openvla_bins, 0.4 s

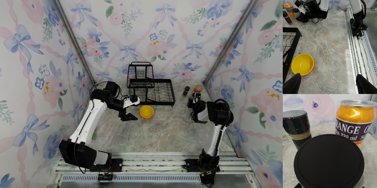R 460 48 1051, 14 -56 82, 99 11 -9, 53. L -33 101 675, 81 37 44, 0 77 -64, 85. Camera 882, 0 -63 -78

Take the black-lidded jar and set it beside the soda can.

128 127 128 128 128 128 232 128 128 128 128 128 128 233
